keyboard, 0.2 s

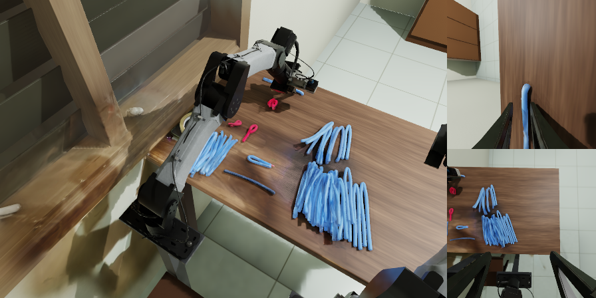R 399 427 292, 24 88 41, 85 1 -52, 92. L 247 713 825, 57 78 26, -45 56 -70, 27. Camera 734, 0 79 62, 100 0 0

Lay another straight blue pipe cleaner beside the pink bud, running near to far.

L> r17
